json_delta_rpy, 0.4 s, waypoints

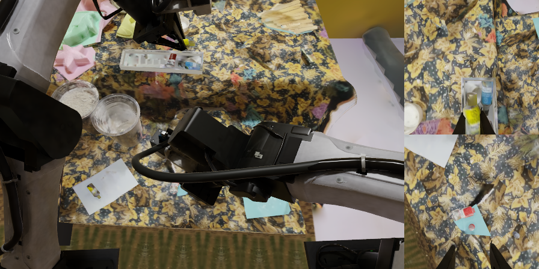R 184 47 74, 12 39 -91, 88 -47 -9, 35. L 433 64 187, -1 -56 -83, -100 8 -3, 13. Camera 71 40 562, 39 -3 -92, -3 -100 2

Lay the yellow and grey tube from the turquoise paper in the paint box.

{"right": {"position": {"x": 3.4, "y": 15.4, "z": -12.8}, "rotation": {"roll": -13.3, "pitch": 1.3, "yaw": 9.6}}, "left": {"position": {"x": 0.0, "y": -0.2, "z": 0.0}, "grip": 0.10}}
